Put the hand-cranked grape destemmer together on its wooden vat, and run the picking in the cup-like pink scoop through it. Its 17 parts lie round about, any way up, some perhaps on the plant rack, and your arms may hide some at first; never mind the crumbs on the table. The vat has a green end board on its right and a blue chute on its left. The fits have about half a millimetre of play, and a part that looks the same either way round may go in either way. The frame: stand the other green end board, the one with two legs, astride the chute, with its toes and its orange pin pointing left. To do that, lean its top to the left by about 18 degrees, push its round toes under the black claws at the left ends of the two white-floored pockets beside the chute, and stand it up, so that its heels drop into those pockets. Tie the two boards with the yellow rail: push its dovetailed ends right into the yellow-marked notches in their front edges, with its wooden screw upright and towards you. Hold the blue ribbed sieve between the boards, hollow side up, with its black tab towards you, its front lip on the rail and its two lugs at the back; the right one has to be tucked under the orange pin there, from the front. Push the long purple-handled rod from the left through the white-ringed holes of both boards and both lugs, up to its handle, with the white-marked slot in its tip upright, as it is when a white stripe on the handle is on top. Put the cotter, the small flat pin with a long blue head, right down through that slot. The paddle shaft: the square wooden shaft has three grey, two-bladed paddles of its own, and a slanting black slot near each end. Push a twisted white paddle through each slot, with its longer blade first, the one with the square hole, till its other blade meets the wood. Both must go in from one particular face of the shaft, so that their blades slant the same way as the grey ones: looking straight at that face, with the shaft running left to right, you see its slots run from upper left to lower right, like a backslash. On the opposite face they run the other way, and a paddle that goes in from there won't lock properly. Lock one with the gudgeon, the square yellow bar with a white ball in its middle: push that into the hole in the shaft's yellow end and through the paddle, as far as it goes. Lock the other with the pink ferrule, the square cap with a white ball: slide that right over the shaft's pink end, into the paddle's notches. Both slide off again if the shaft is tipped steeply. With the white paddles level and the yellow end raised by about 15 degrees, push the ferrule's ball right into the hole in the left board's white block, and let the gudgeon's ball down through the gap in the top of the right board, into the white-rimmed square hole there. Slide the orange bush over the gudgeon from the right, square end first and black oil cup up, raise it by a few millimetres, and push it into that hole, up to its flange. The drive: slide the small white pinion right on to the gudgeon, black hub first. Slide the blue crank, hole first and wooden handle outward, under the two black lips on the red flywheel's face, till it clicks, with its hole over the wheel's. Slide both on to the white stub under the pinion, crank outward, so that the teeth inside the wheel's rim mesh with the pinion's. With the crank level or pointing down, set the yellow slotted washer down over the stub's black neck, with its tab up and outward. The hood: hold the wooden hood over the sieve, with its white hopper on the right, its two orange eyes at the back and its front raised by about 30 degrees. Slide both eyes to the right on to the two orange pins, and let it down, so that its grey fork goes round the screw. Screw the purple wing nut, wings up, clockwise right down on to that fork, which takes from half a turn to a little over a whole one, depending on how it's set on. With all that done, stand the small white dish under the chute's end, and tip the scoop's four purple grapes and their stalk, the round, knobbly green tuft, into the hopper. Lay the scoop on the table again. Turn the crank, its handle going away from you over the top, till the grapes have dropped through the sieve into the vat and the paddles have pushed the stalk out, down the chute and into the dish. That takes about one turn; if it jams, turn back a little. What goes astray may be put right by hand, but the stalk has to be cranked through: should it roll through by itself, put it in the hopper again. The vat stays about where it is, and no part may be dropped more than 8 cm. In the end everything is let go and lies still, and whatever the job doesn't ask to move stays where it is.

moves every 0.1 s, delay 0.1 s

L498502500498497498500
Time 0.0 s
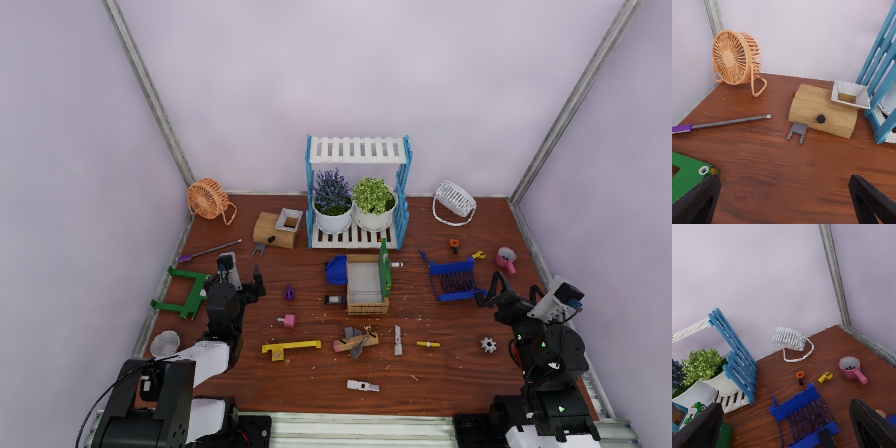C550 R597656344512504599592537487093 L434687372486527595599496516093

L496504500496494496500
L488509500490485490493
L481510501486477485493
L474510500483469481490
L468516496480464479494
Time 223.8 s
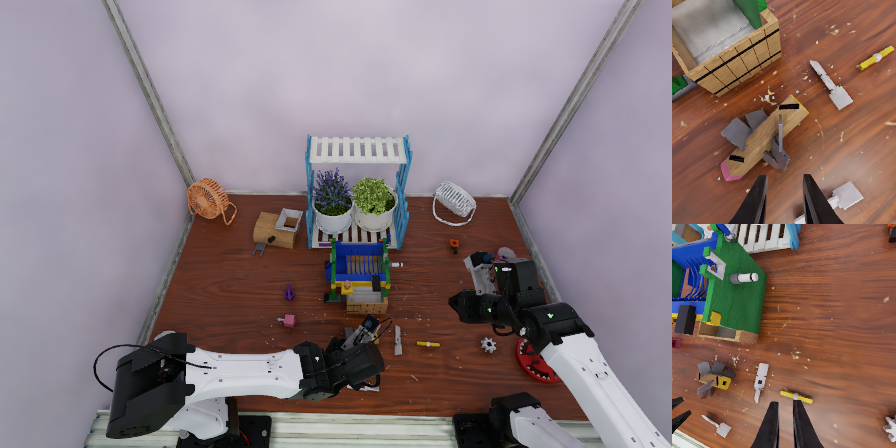C550 R568678342463577552593534517011 L514699322533577554582505443026

R543456516519505474500 L502496507504498499500
R534466512515504480500 L502496505503499499500
R520479506508502487500 L502496503
R511485503506501492500 L501497501
R506486503505501496500
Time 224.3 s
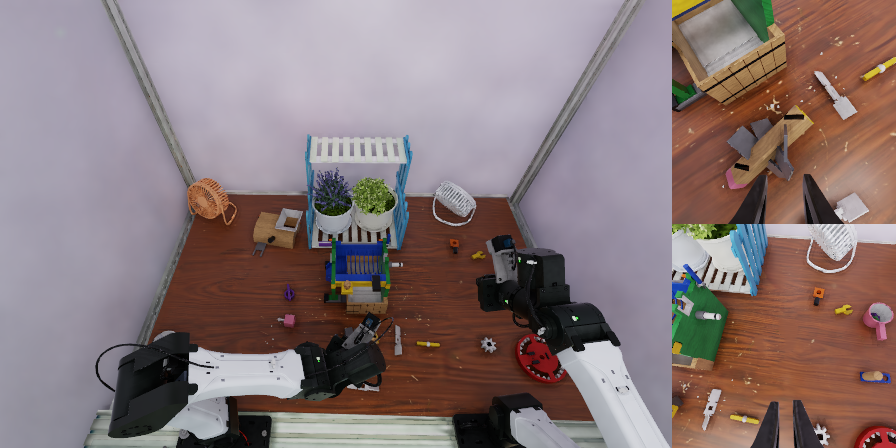C550 R582664348487570570599502516011 L514698324533574558583507444026

R504487502504501498500
R503487502504501499500
R503487502504501499500
R502489501503501499500
R502493501
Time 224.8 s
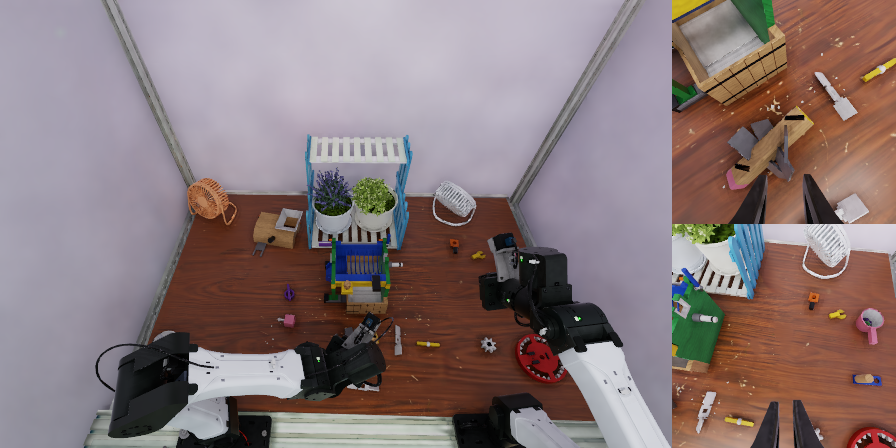C550 R582662349489569571599499516011 L514698324533574558583507444026

R501497500
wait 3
L502503504500499500500
L504506509
L507509512
L509511512
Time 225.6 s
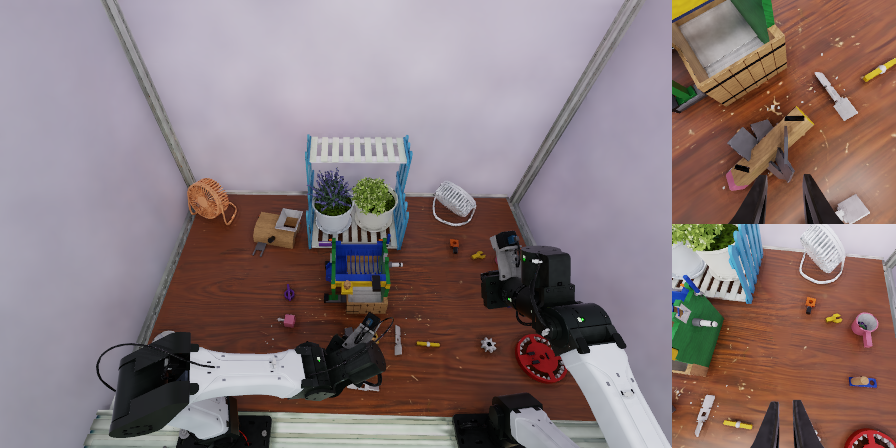C550 R583660349490568573599498515011 L514699325532574559583508445026

L510510511
L511506508
L510506507499500497500
L510506506499500497500
L509507507
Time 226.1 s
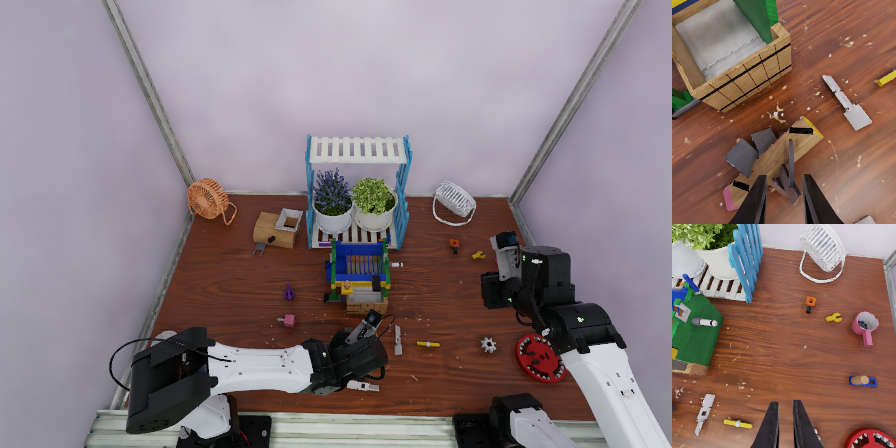C550 R583660349490568573599498515011 L515702328531574559583509445026

L508506505
L507505504
L507505503
L506505503
L505504502
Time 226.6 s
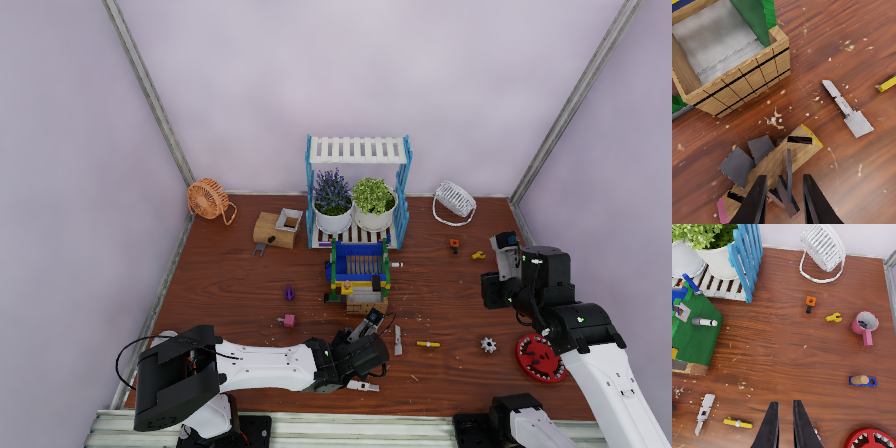C550 R583660349490568573599498515011 L517703330532574559583508446026

L504503502
L504503502
L504503502
L504503501
L503501500
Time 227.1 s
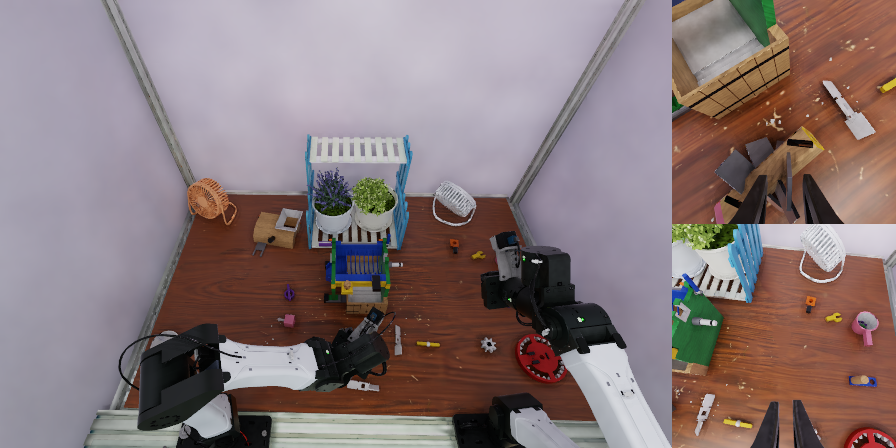C550 R583660349490568573599498515011 L517704330532574559583507445026

L502500500
hold
hold
hold
hold
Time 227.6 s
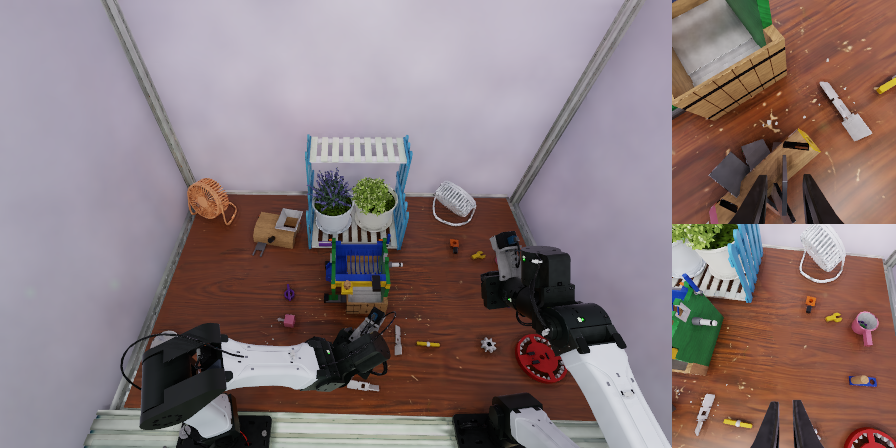C550 R583660349490568573599498515011 L518704330533574558583506445026

L500500500500500500474
L500500500500500500474
L499500500500500500491
hold
hold
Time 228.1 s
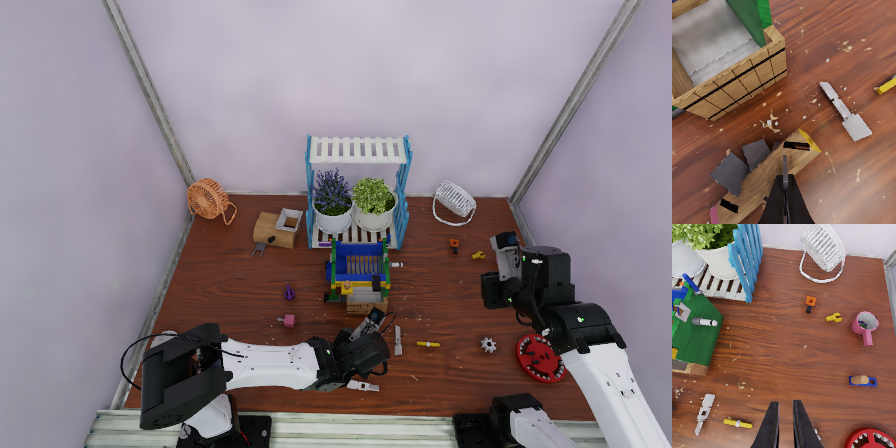C550 R583660349490568573599498515011 L518704330533574558583506445003

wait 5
R495506498498499502500 L499494500
R490512495495498505500 L499488500
R480528488488497511500 L500470499
R469544481481496517500 L500452497
R459560473474495523500 L500434497
R455567468470495526500 L497429496
R453568466468495528500 L491447495500500503498
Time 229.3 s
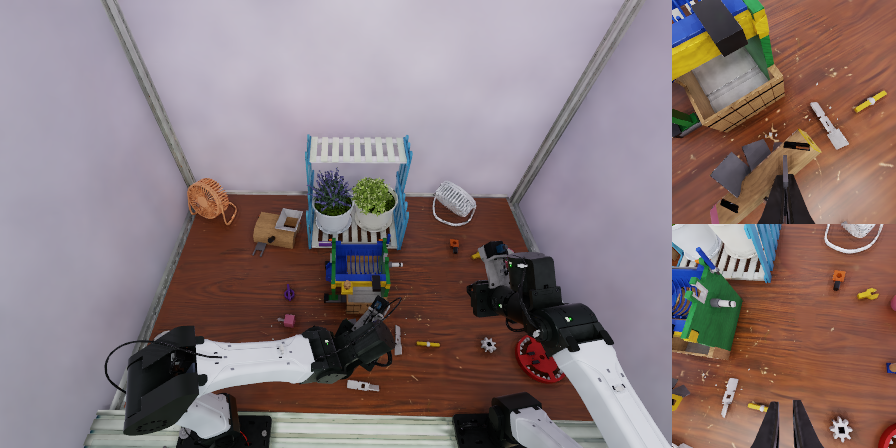C550 R575671344477576561597515518011 L520689331535572559584504445003

R451564466469496529500 L488467494499500506498
R449560468470496530500 L486489494498500507498
R448557470471496531500 L488498495498500506498
R450550473474496530500 L492499496499500504498
R451545475476496530500 L496496496
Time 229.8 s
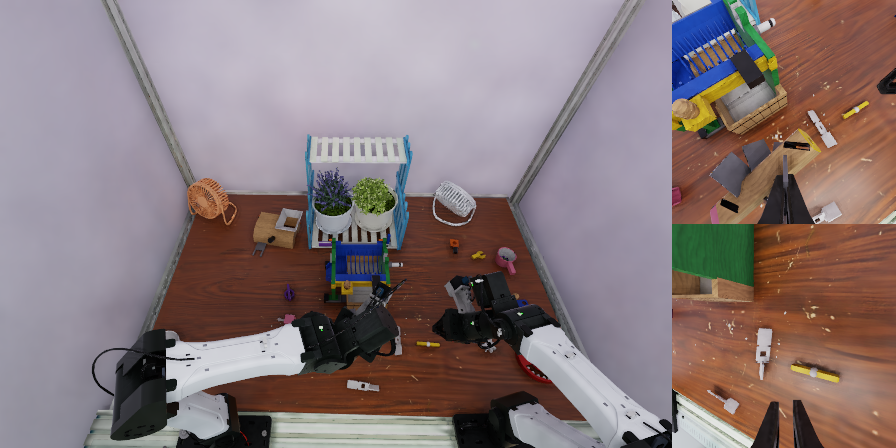C550 R559700331450583524587550507011 L519678331533574558583506445003

R460531481483497525500 L498495496
R468519487489498520500 L499494497
R479504495496499515500 L500494499
R486499497498499510500 L500494499
R492499495498499507500 L500495499
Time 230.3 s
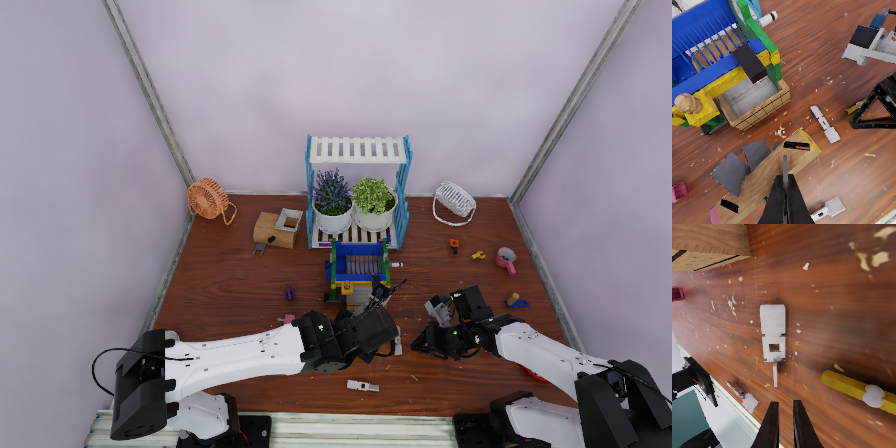C550 R548712326433573508573568497011 L518678330532575558583507445003

R495502492497498504500 L500497499
R497504490496498503500
R498504489496498502500
R499504490496499502500
R499503492
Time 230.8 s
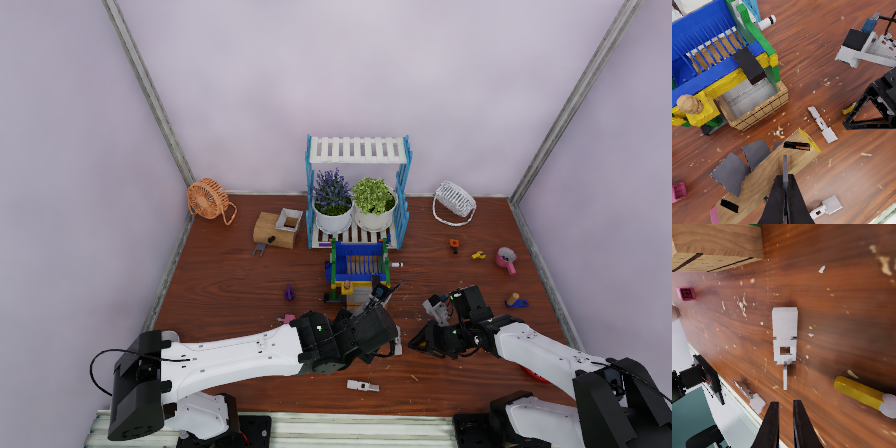C550 R546711327430571508571571497011 L518677330533575558583506445003

R499501496
hold
hold
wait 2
R498502501
R496504501
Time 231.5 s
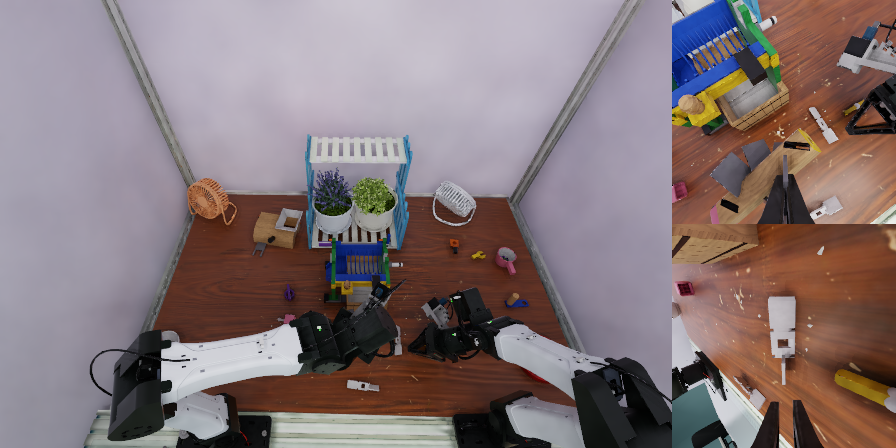C550 R546712325429570506570571495011 L518677330533574558583507445003

R492508501501500499500
R491510502
R492509504
R495508507503503498500
R496508508503503498500
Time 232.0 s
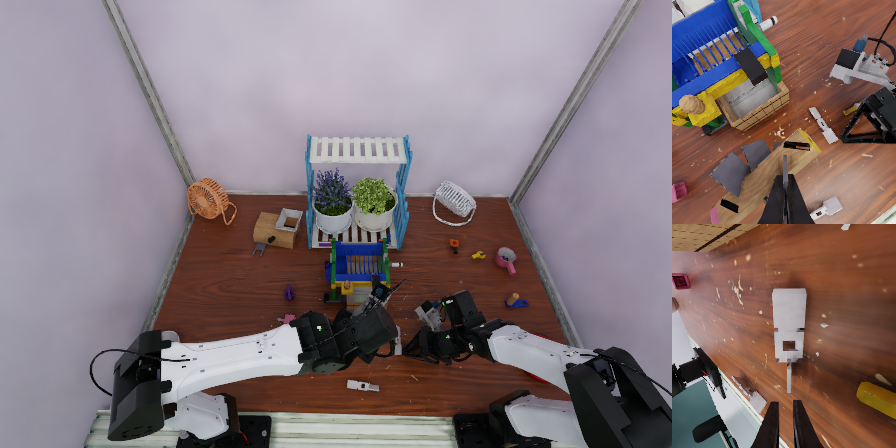C550 R542714323428569503569572496011 L518677330533574558583507445003

R497508507503503498500
R497508508502503498500
R497508507502503498500
R499507507502502498500
R500506506502502498500
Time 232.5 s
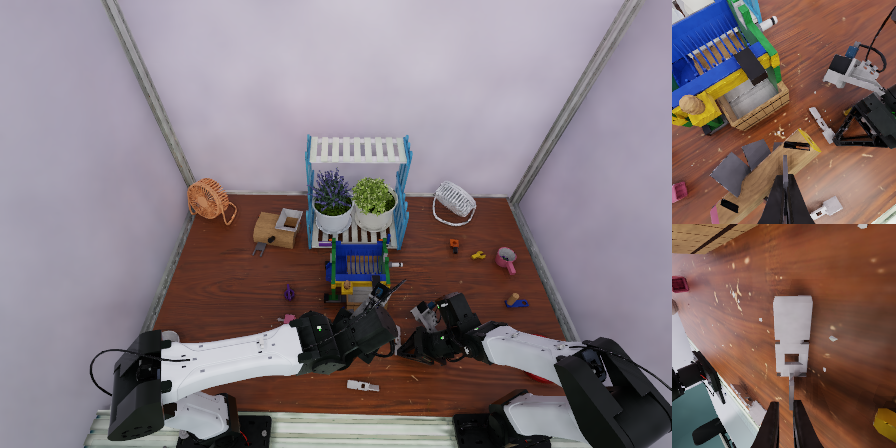C550 R540716324428569504569572496011 L518677330533574558583507445003

R501505506503502498500
R501504505502502497500
R502504505502502497500
R503504505502502497500
R503504505502502497500
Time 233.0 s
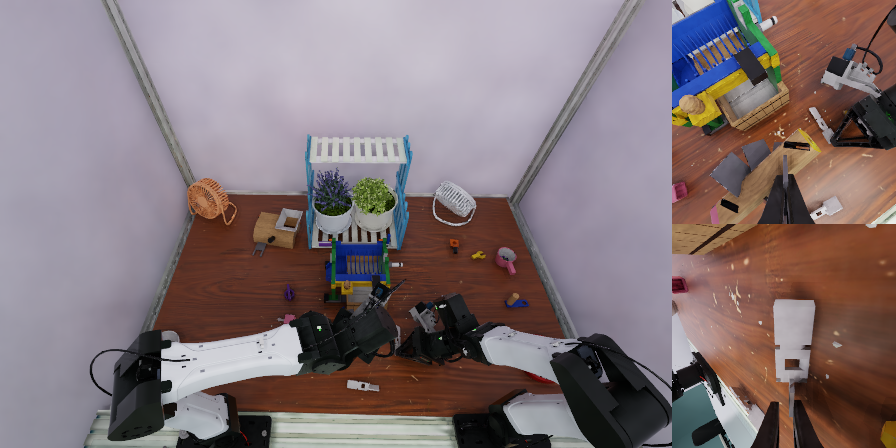C550 R539717324428569504569573496011 L518677330533574558583507445003

R503503505502502498500
R502503504
R502502502
R502502501
hold
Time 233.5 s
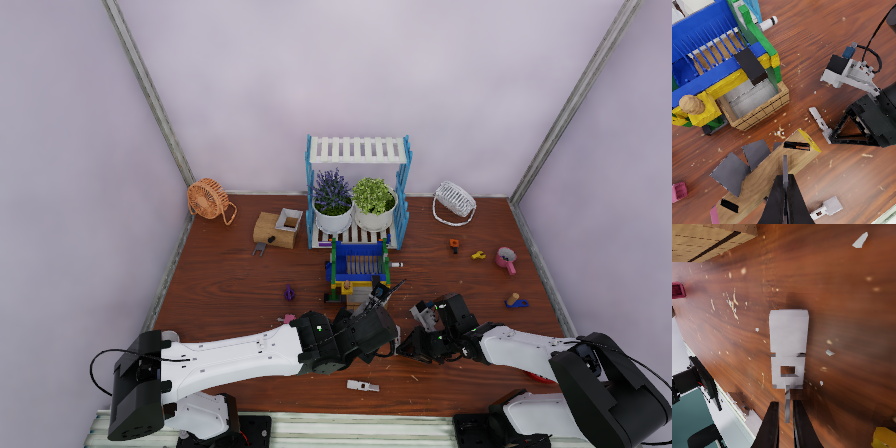C550 R539718325429570507570571497011 L518677330533574558583507445003

hold
hold
hold
R500500500500500500489
R500500500500500500489
hold
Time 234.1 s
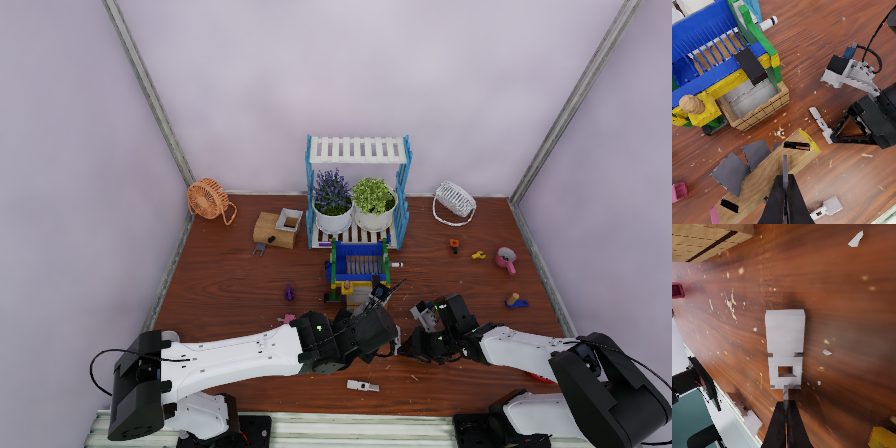C550 R540718325429570507570571497002 L518677330533574558583507445003

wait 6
R500493499
R500487499
R507473506500504500498 L503501500504502500498
R513461515500508500498 L505502500508504500498
R525451528501516500498 L510507500518509501498
R535449533499520500498 L512512500526514503498
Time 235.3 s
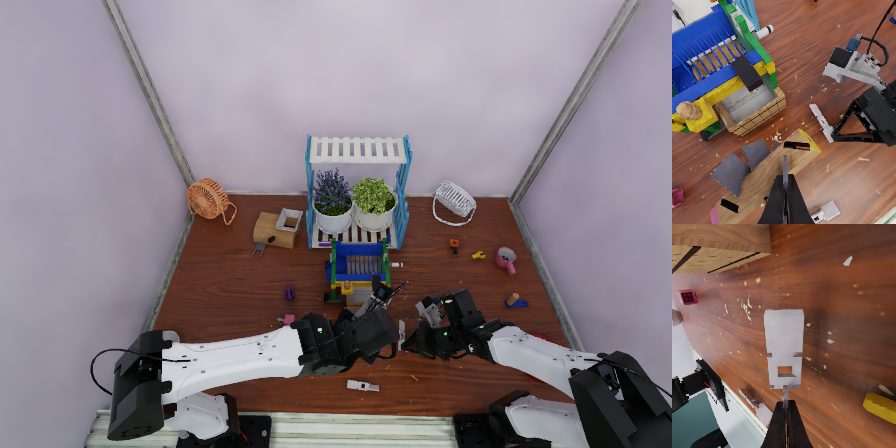C550 R542710328429570512570572493002 L520676330535571561582508444003

R532444522497517499498 L516512501534517503498
R522437511496511499498 L521502504540519501498
R507433496493504501498 L526494506544521498498
R500434487490502503498 L529491506545521497498
R493449477479502507498 L529490506544520496498
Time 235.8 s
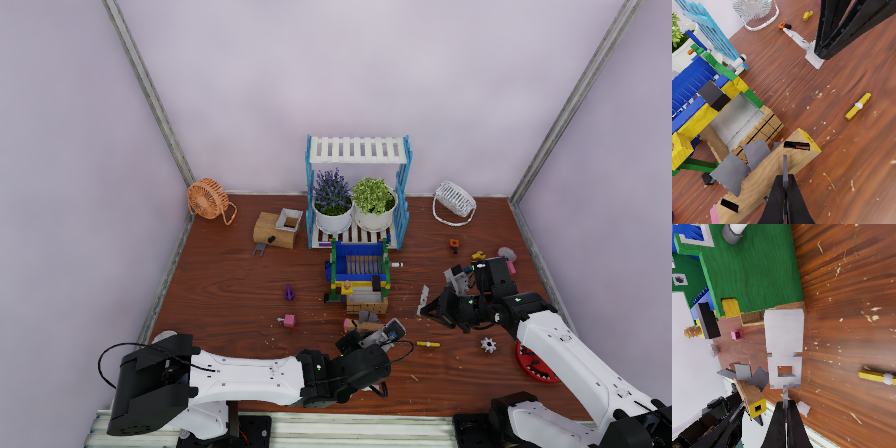C550 R551685339433569526567572482002 L525687327547549573564538433003

R487460470471503512498 L528485505543520495498
R481472465462504517498 L523477504536517493498
R477478463457506520498 L519472501529514491498
R474477463455506523498 L513470500520510491498
R472473464455507524498 L507474499513507492498
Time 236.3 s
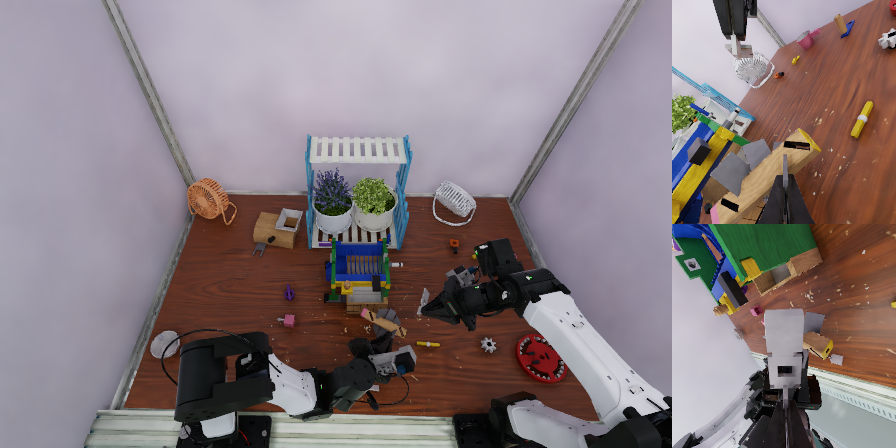C550 R547674331425566507555569453002 L534690328563520575549565442003

R471469466456507525498 L502482498507505495498
R471468467456507526498 L499492498504504497498
R475476471459506524498 L498498498502503499498
R480482477463506522498 L498500498501503500498
R489489491476504516498 L499501499
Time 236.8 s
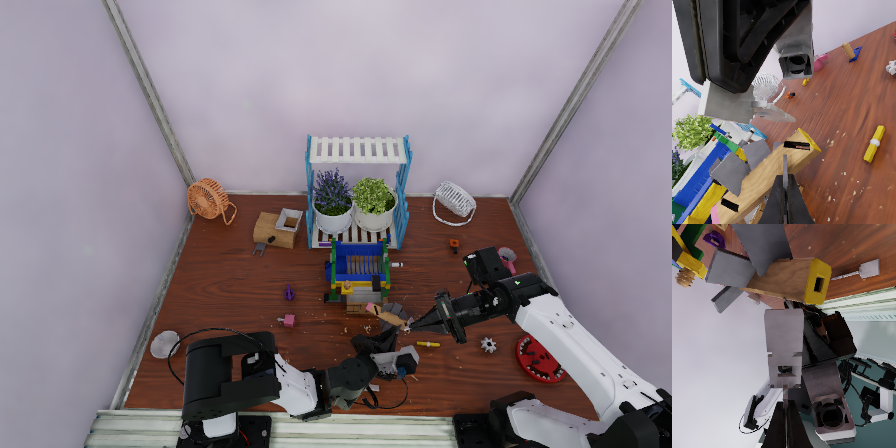C550 R537669319411544488534545417002 L535684328566510575551566446003

R496496501486502512498
R498495504494500508498
R499495501497499506498
R499492498499499506498
R499491497499499506498
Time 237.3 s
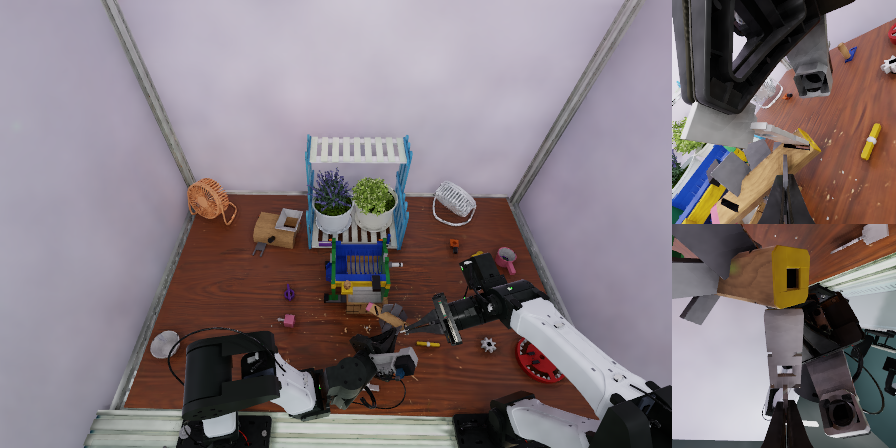C550 R536670319407535485527534410002 L535685327567511573550567445003

R499492497499499505498
R499491497499499505498
R499493497499499504498
R500494498
R500496498
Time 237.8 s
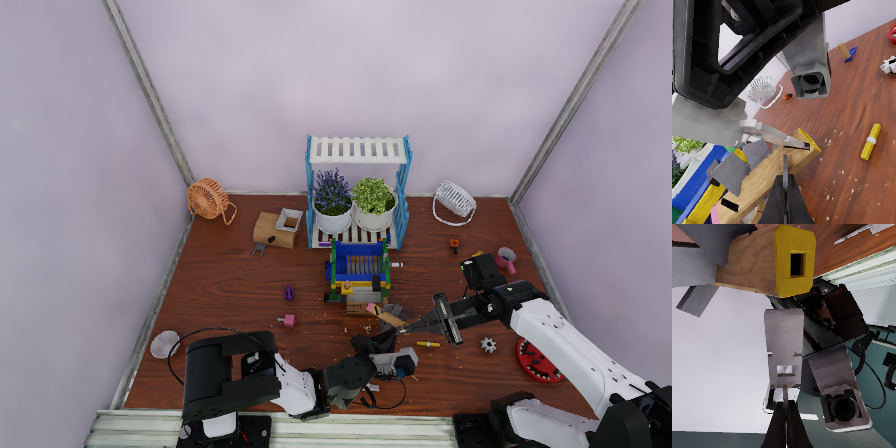C550 R535669319406531484527535410002 L535685327567511573550567445003

R500498499
hold
hold
hold
hold
hold
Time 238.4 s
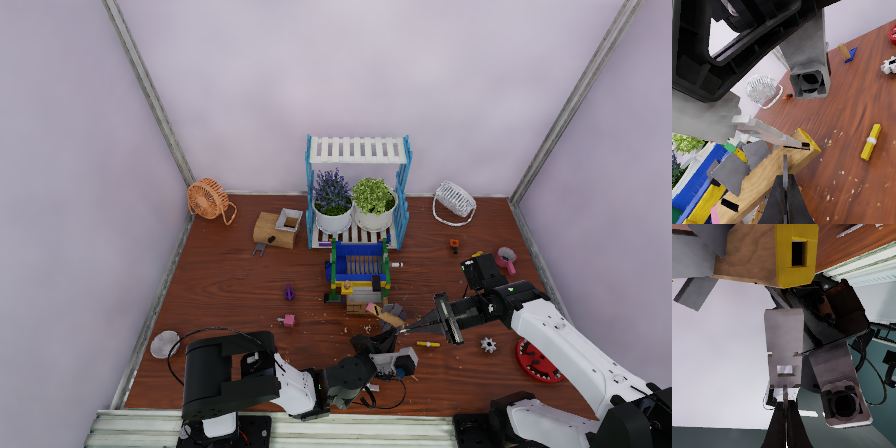C550 R535668318406529484526535410002 L535685327567511573550567445003

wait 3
R499502501501501499498
R499503501501501498498
R499505503502502497498
R500507504502503497498
R500508504502503497498
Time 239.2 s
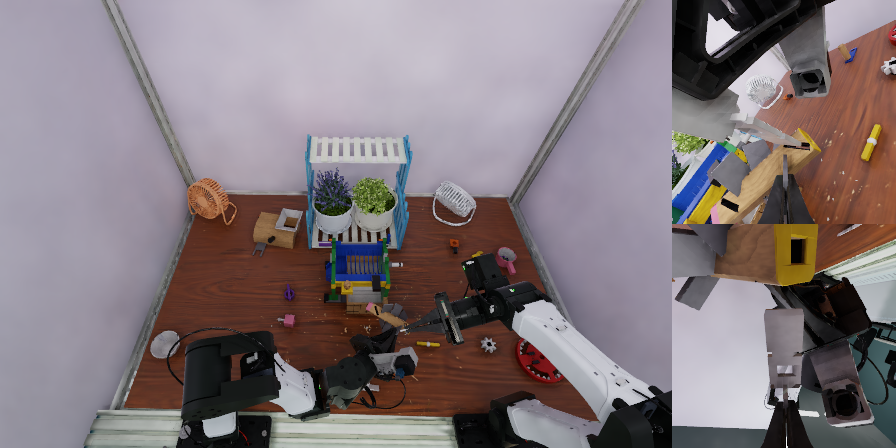C550 R535668318406529485525535410002 L535684327567510573550567445003

R500507503502502497498
R500505503502501497498
R499505503502501497498
R499505503502501497498
R499504502
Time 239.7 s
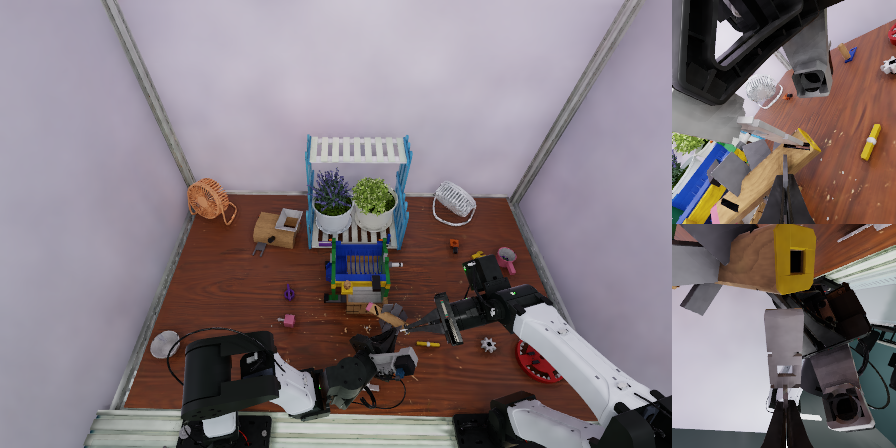C550 R535669319406531486524534409002 L535685327567511573550567445003

R500503501
R500502500
hold
hold
hold
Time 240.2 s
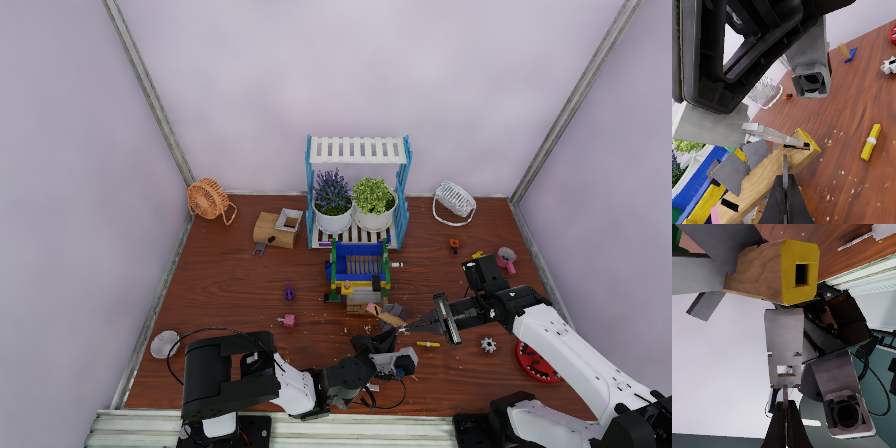C550 R535670319406533488524535410002 L535685327567511573550567445003

hold
R501500501
R502501501
R502503502
R502504502
R502505502
R502506502
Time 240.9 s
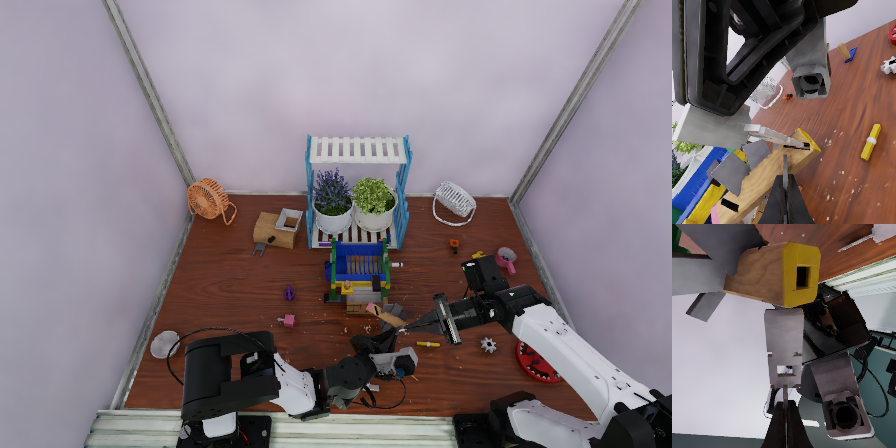C550 R535670319406533487525536410002 L535685327567511573550567445003

R502505502
R502504502
R502502502
R502502502
R502502502
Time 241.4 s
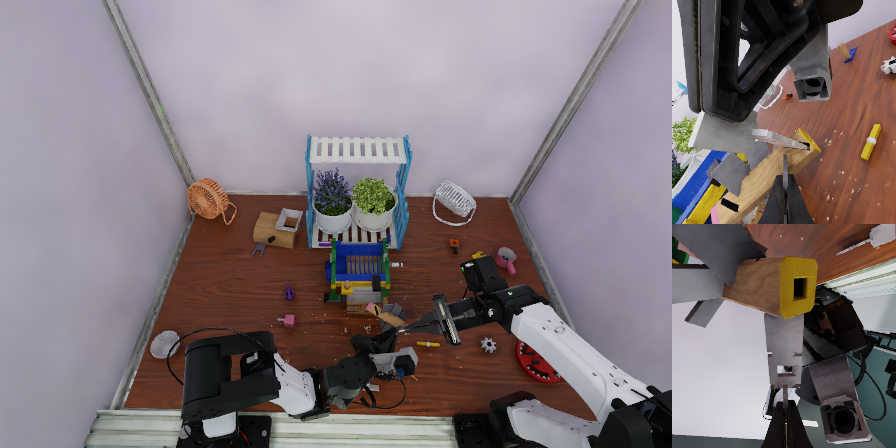C550 R535671319407533487525536410002 L535685327567511573550567445003

R502502502
R502501501
hold
hold
hold
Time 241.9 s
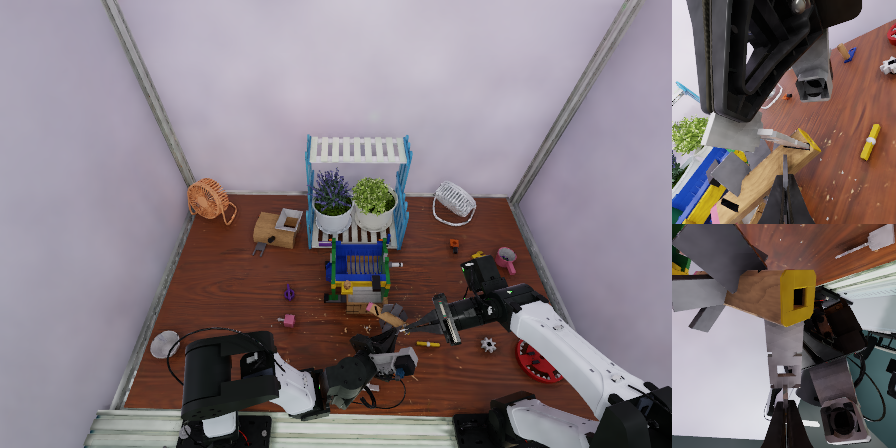C550 R536672320407533487525536410002 L535685327567511573550567444003

hold
hold
R500501501499501501498
R501503502498501501498
R502506504
R502508504
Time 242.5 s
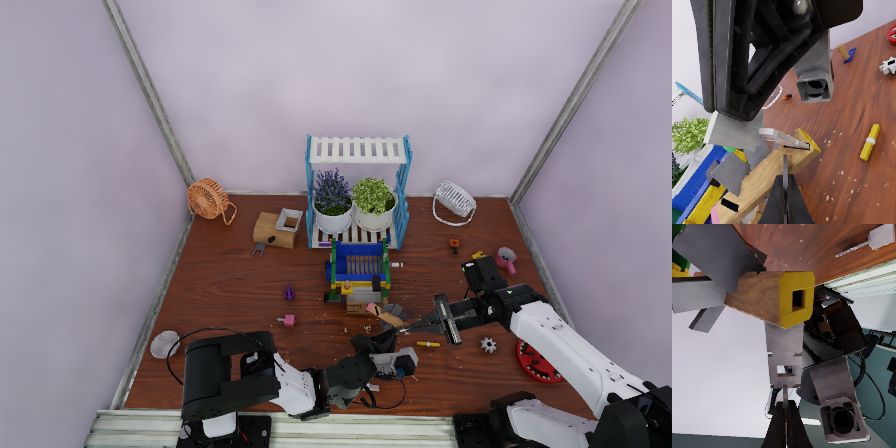C550 R536672320406532487524535409002 L535685327568511573550567444003

R502507503
R502507502
R502508503
R502507502
R502508503
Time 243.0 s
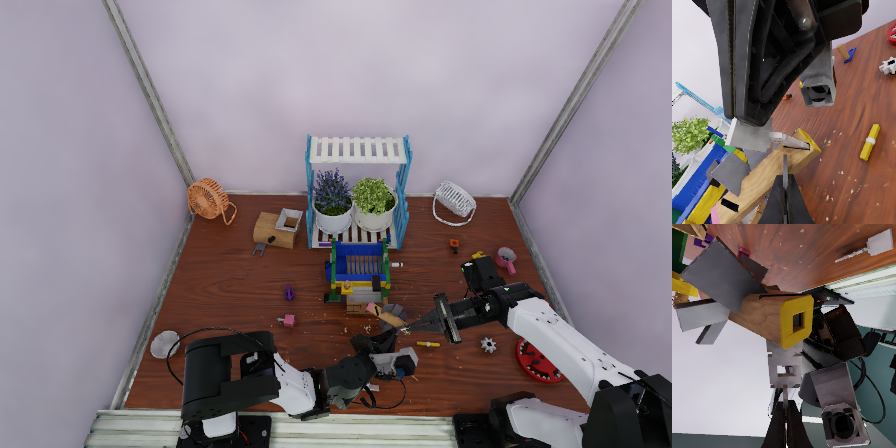C550 R537674321406531487524534409002 L535685327568511573549567444003

R502508503
R502508503
R502508503
R502509503
R502507502
